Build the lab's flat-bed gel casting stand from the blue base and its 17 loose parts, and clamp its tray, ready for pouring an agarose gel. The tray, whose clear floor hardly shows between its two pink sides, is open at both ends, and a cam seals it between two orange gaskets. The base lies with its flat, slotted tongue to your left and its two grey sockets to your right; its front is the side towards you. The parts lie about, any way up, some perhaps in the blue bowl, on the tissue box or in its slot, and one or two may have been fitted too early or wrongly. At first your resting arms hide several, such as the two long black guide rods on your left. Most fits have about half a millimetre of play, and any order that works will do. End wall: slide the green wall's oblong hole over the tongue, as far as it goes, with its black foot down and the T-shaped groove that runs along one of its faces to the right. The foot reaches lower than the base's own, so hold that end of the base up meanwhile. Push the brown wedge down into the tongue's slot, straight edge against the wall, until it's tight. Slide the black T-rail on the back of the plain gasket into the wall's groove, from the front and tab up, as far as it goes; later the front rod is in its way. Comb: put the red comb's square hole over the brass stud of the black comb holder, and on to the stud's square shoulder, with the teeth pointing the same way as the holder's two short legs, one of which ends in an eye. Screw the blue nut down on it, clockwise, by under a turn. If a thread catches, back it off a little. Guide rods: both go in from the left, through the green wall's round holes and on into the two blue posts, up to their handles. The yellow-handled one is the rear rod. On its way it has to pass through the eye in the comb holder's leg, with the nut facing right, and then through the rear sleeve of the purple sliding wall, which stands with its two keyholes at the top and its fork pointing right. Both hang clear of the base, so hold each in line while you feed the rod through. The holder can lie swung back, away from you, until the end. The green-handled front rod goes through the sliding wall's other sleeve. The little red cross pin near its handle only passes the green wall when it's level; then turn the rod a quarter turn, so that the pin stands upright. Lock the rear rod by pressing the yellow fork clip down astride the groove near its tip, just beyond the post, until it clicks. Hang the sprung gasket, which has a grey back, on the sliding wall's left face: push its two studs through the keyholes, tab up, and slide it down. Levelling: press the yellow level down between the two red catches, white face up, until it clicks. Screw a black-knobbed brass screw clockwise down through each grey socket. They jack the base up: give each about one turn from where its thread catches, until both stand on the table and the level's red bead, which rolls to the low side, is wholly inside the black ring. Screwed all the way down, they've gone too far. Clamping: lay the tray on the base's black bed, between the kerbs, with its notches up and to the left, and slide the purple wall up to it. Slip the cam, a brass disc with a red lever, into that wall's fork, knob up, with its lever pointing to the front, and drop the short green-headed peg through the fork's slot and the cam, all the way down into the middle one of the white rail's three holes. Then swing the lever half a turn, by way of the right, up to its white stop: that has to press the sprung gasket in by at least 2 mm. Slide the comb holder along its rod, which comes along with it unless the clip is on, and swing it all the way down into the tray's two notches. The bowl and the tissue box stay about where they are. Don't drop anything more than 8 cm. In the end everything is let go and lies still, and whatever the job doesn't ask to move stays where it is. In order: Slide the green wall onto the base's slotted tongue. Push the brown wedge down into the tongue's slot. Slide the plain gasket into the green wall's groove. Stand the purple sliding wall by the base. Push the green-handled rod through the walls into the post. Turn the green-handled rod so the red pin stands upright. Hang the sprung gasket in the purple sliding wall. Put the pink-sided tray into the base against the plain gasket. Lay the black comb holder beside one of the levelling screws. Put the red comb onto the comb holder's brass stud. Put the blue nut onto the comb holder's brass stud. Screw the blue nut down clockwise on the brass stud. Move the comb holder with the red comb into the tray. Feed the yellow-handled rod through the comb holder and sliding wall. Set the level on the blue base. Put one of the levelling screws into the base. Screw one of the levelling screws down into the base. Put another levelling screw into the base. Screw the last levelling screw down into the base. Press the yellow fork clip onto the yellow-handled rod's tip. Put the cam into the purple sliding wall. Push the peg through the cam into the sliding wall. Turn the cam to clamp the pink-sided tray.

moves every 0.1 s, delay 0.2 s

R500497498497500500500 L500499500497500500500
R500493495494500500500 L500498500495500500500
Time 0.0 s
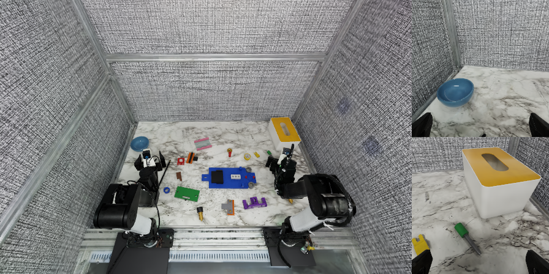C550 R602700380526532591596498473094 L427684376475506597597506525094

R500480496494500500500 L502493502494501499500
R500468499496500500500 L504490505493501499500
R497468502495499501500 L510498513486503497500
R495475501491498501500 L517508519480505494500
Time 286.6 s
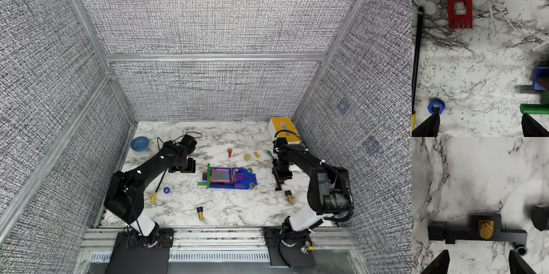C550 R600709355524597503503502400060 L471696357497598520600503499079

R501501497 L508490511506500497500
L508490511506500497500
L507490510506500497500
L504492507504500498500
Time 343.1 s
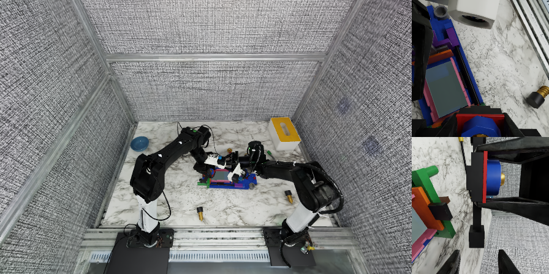C550 R517688363404527512476406523038 L507687347546583469459489409041

R501502499
R501502499
R501502499
R490504504498500500500
R480507508
R474507509
R474501512
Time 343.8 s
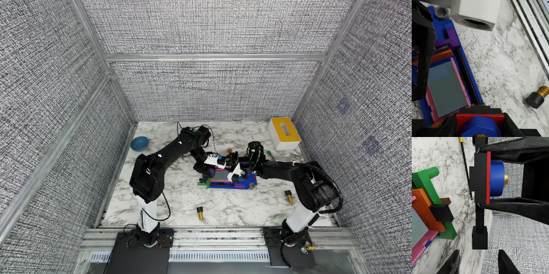C550 R515690362404528509475407526038 L507687347546583469460489409041

R481495511503502501500 L502499500
R485494509504501501500 L506498500501503497500
R489493508504501501500 L510497499501503495500
R491492508504501501500 L511496499501503494500
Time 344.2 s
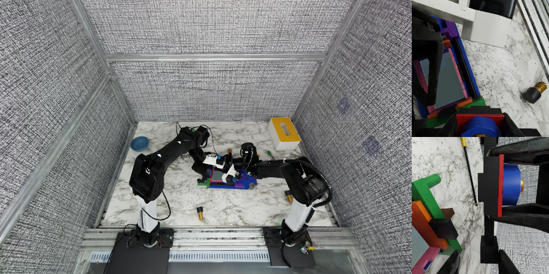C550 R510693363404528508475407528038 L504688347543585469463485408041

R492492508504501501500 L511496499501503494500
R492492507504501501500 L510496498500503495500
R492492508505501501500 L509496498500503495500
R492492507505501501500 L509496498500503495500
R492492507505501501462 L509496498500503495500
R493492507504501501462 L509496498500503495500
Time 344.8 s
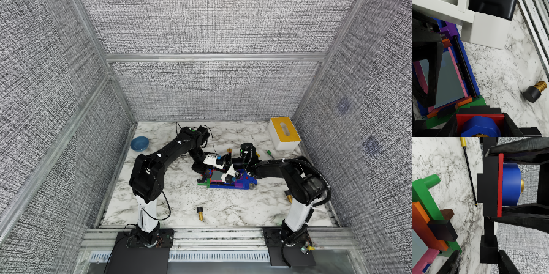C550 R509693363404528507475407529038 L504688347543585469463486408041

R495500504501502498485 L509496499500503495500
R497505502499503497500 L510496499500503495500
R497505502499503497500 L509496499500503495500
R497505503499503497500 L510496499501503495500
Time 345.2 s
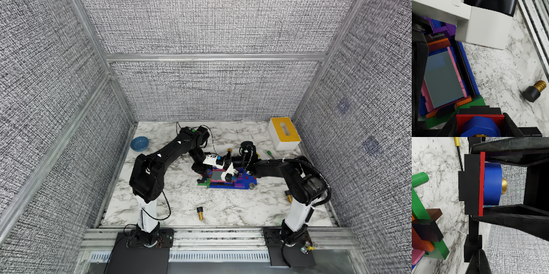C550 R508690364403525507477406524000 L504688347542585469463485408041

R497505503499503497500 L510496499501503495500
R497505503499503497500 L510496499501503495500
R497505503499503497500 L510496499501503495500
R498505503499503497500 L510496499501503495500
R498505503499503497500 L510496499501503495500
R498505503499503497500 L510496499501503495500
R497505503499503497500 L510496499501503495500
R498505503499503497500 L510496499501503495500
R498505503499502497500 L510496499501503495500
R497505503499502497500 L510496499501503494500
R497505503499502497500 L510496499501503495500
R498505503499503497500 L510496499501503495500
R498505503499503498500 L510496499501503494500
R498505503500503498538 L510496499501503494500
R498505503500502498538 L510496499501503494500
R498504502500502498524 L510496499500502495500
R499504501 L504498501
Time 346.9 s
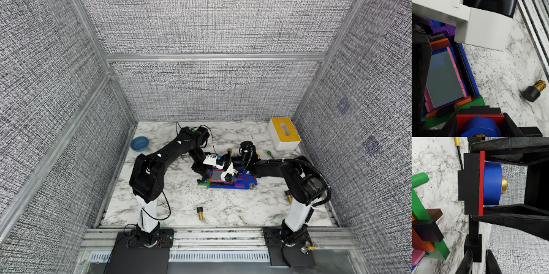C550 R508690364404525509477406524037 L506688347545584469460487409041

R504498504 L486504508499495507500
R505496504 L479508511500493510500
R515494500500499501500 L480509509500494510500
R526492497 L484510504499496510500
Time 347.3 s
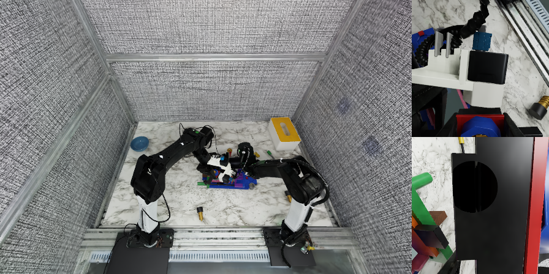C550 R506692364404528509475407526037 L512685346552579467455493411041

R529489496 L487509501500497510500
R527487494502499501500 L490508500500498508500
R515490491502497501500 L494506501500499505500
R508495489501496501500 L497504501
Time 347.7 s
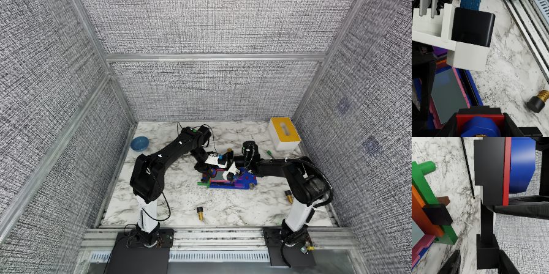C550 R514690366405528512476407526038 L508686346548582468458489410041

R503497489500496501500 L499503500
R503497490500497501500 L500502500
R503497491500497501500
R503496491500497502500
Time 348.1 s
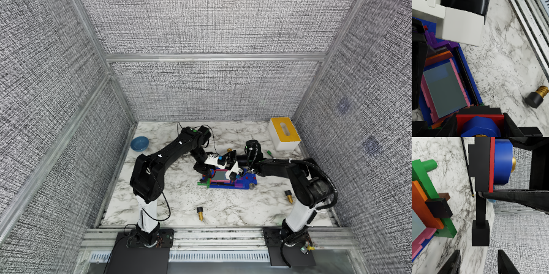C550 R515690366405529512475407526038 L507687346546583469459489410041

R502496493
R501496495
R500497498
R500498500
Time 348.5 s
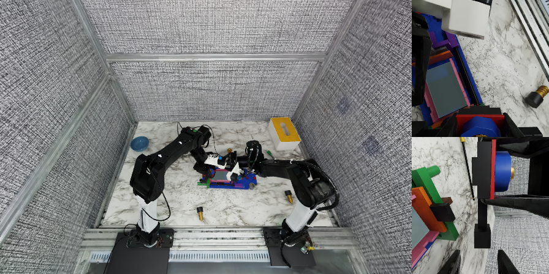C550 R515689364404528509475407526038 L507687346546583469459489410041

hold
hold
hold
hold
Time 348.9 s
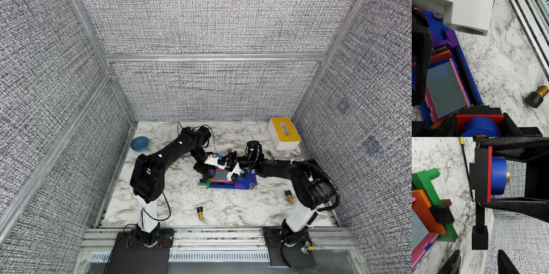C550 R516689363404527509476406525038 L507687346546583468459488410041

hold
hold
hold
R491503501498498499500
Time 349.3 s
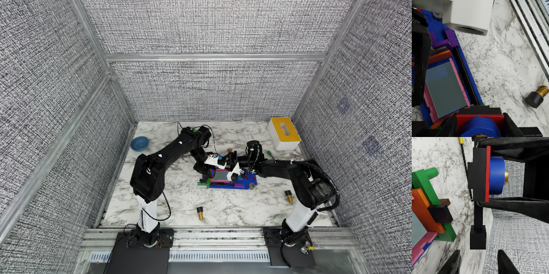C550 R515689364404527509476406525038 L507687346546583468459488410041

R481506502496496499500
R475507503497497499500
R472509503497498499500
R479510501
R485507503499500499500
R491504505
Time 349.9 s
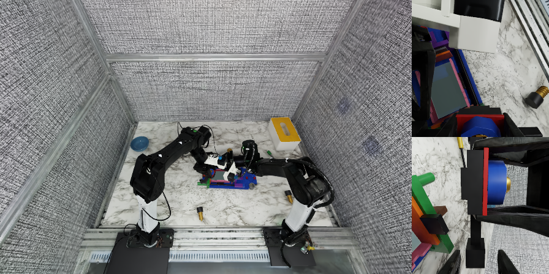C550 R509690363404527505475407526038 L508687346546583468459488410041

R492503505
R493503505
R493504504
R493504504
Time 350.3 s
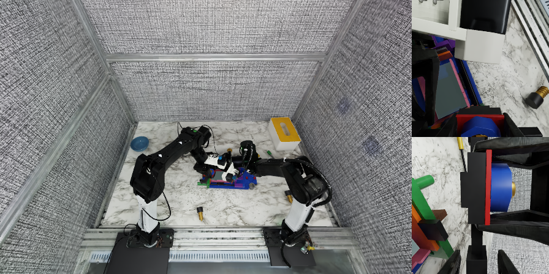C550 R509690363404527505475407526038 L508687346546583468459488410041

R493504504
R495503503499501499463
R497502503500501499463
R499500502500501500483
R499500502500500500483
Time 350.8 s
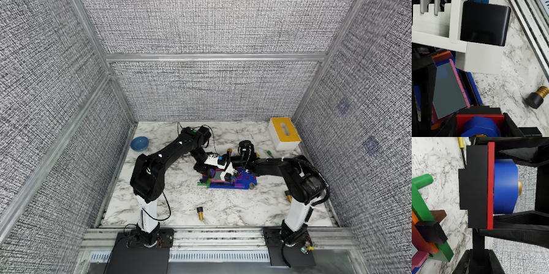C550 R507691364404528505475407526018 L508687346546583468459488410041

R499500501500500500483
hold
hold
hold
hold
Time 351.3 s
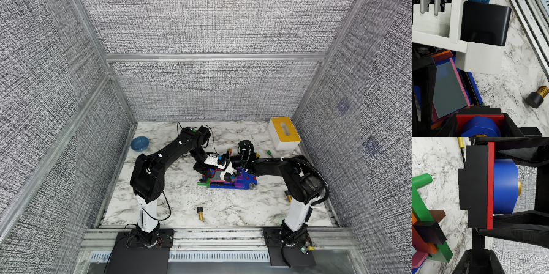C550 R507691364404528505475407526018 L507687347546583468459488410041

L500500500500500501514
L500500500500500501514
L500500501500499500509
R500498498
R500497498
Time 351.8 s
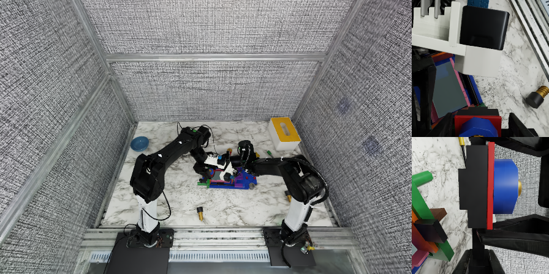C550 R507692365404529506474407527018 L507687347546583468459488410054

R500498498
R500498498 L492489501499501501500
R500498498 L484479503498501502500
R500498498 L483472510500500502500
R500498498 L481472516501497503500
R500498498 L478478525501487508500
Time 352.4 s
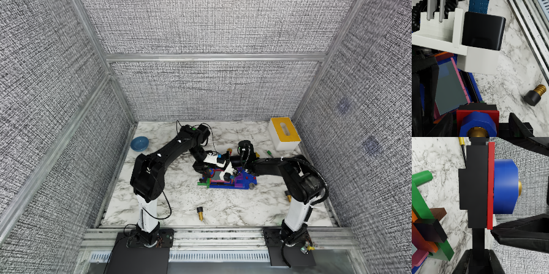C550 R507692365404528506474407527018 L506682349547583469460489409054

R500498499 L474484533501476514500
L469499535498457521500
L465513533496442527500
R505503498 L465525525495434526500
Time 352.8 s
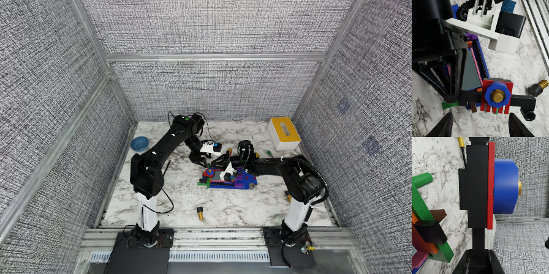C550 R507692364404528505474407527018 L501675359546586480479489403054

R510508497 L466525521499431524500
R511496496498498502490 L466522519503430519500
R511485494497497503490 L467520521507429516500
R508458491492496505490 L467521518510429513500
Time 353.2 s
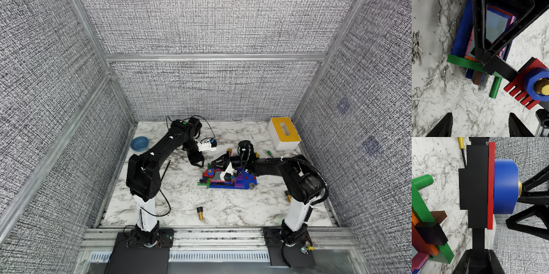C550 R507692363404527504475407527018 L490687361528596493543481412054

R504434487489496506490 L467521516513430511500
R501411482482496507490 L466516511515433508500
R500404478475496506490 L466511508517435506500
R501413474464498503490 L470498505516448505500
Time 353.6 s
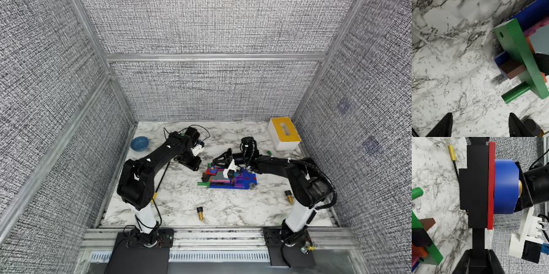C550 R508675362402521498479407532018 L480698360512599507590492457054

R503423473455499500490 L474487502514459504500
R502435473446501496490 L482475503511478504500
R502440474441502493490 L486469500507492504500
R501448478435505491490 L480473499504501506500
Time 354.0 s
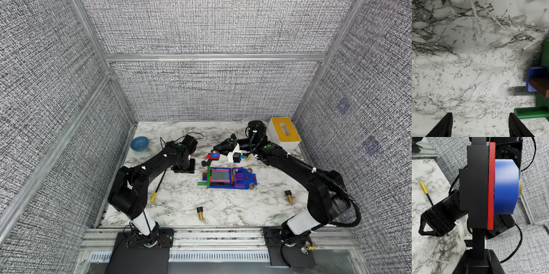C550 R508644356401514491484420558018 L474699358503598518600498498054

R501455481430507488490 L473476500502506506500
R498468489426510486490 L454486493499511508500
R496477496425511484490 L439493487497515509500
R491496509424514483490 L428505473494519508500
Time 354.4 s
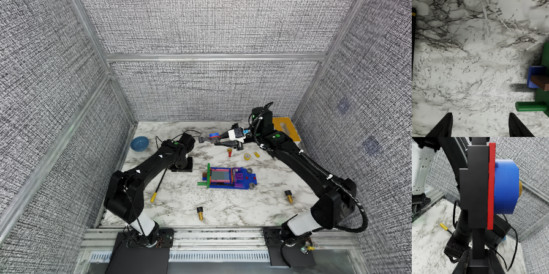C550 R508625351402513487483467593018 L468694357501598517600500496054

R488512520423516481490 L424516461491521508500
R485528529426518479490 L430524453490521505481
R484532533430520480490 L438527451490521503481
R483538536437521480490 L454528456493517501490
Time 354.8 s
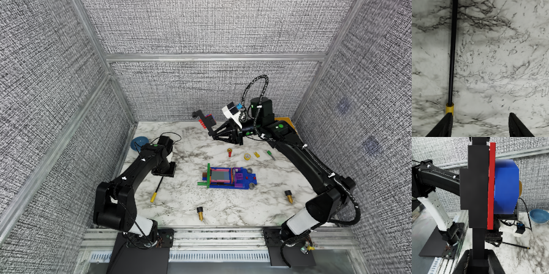C550 R504621354403518486494538592018 L444699347498600508599503486046

R484543536441521481490 L465527463496514500500
R484549538448521482490 L479521477499509501500
R485554538452521483490 L487514488500504502500
R486556536458520484490 L492506499502503503500
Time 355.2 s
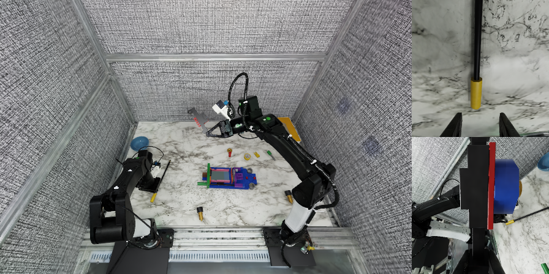C550 R499633364405529488519583552018 L432709332501600496597498478036

R487555534464519486490 L493501502503502503500
R489558533468518486490 L494500501502501503500
R490562533470518486490 L494500500502501503500
R491569532472518486490 L495500499501501503500
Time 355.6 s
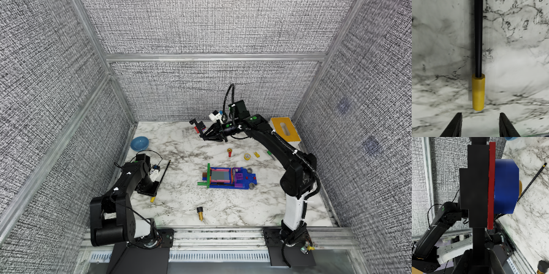C550 R495651374408539490538592507018 L431711332501600497597498476036

R493576531473519486490 L495499499501501503500
R495572526480516488490 L495498500501501503500
R498568521485513489490 L495498500
R500552513492508492490 L496499500
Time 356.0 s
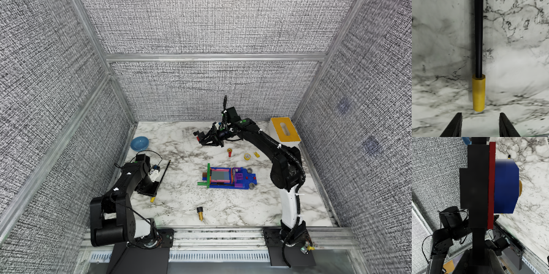C550 R493672381413548490549582471018 L431711331501600497597498476036

R500537508498504495490 L498500500
R501522506502501497490
R500514506504500498490
R500512506504500498490
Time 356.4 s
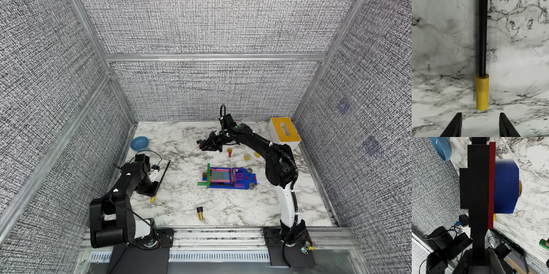C550 R493683383415552490551576460018 L430711331499600498597500475036

R500512506504500498490
R500512505504500498490
R500512505504500498490
R500510505503500498490
R500508503
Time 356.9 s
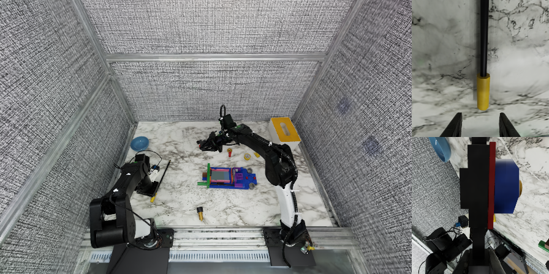C550 R493685383415553491552576461018 L430711331499600498597501475036

R500505501
hold
hold
hold
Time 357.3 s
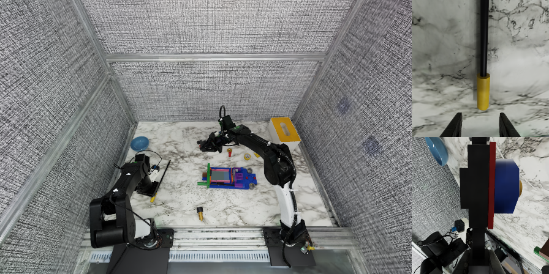C550 R494687384416554492553576462018 L430711331499600498597501475036

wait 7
L501512503501500500500
L502525505502500501500
L501531503
L501530504501500500500
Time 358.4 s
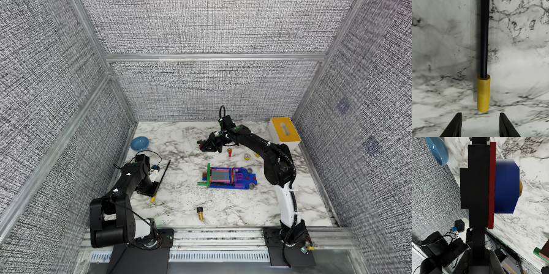C550 R493687384416554492553576462018 L430714331499600498597501475036

L500519505501500500500
L500511503500500500500
L500505502
L500502500
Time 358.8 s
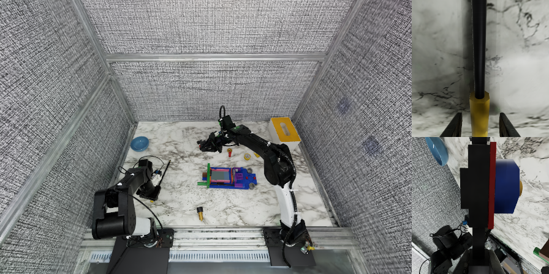C550 R493687384416554492553576462018 L430721330499600496597500475036

L500502499
L500502499
L500502499
hold
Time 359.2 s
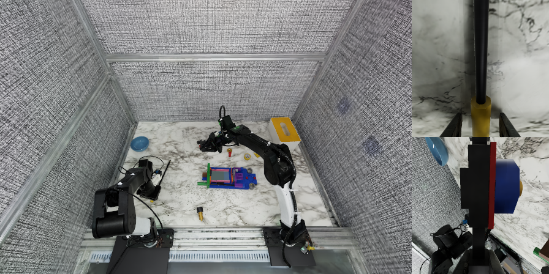C550 R493687384416554492553576462018 L430722331499600497597500475036

hold
hold
hold
L500500499500500500464
L500500500500500500464
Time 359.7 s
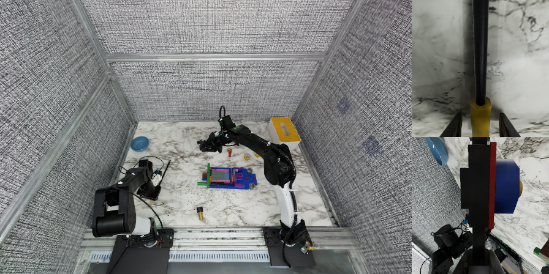C550 R493687384416554492553576462018 L430722331499600496597500475036

L500500500500500500485
L500500500500500500485
L500500500500500500485
L501489498499504500490
L501478497497507500490
L500470511497521500490
L500465527499534500490
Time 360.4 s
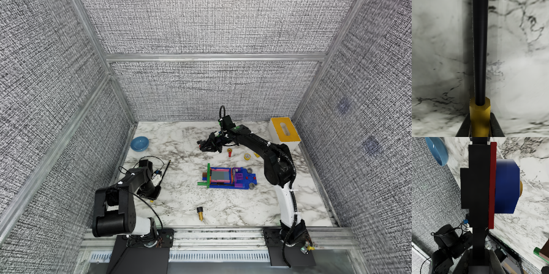C550 R493687384416554492553576462018 L430721330499600495597499474015

L500468545501549499490
L502474552500558499490
L505481555499563500490
L507485558499565501490
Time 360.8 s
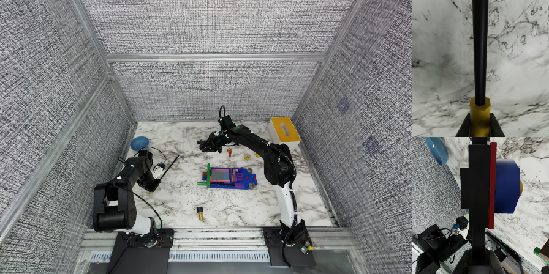C550 R493687384416554492553576462018 L429712343497600497580500441015

L511491557499563501490
L513496556499561501490
L517502547499552501490
L519506540500544501490
